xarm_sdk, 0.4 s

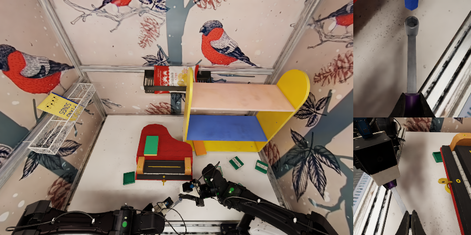R 123 -18 145, -7 86 -50, 100 7 0, 6. L 64 70 85, 33 -46 -82, -82 -58 0, 18. Camera -50 21 875, 67 -1 -75, 0 -100 2
right.set_servo_cartesian([123.3, -17.8, 144.5, -179.4, -59.8, 93.8])
right.set_gripper_position(53)
left.set_servo_cartesian([63.7, 69.8, 84.7, -179.7, -34.8, -54.9])
left.set_gripper_position(160)

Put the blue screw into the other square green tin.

right.set_servo_cartesian([123.9, -49.1, 141.4, -177.9, -59.4, 92.2])
right.set_gripper_position(0)
left.set_servo_cartesian([71.1, 54.5, 83.3, -181.0, -35.6, -46.9])
left.set_gripper_position(0)
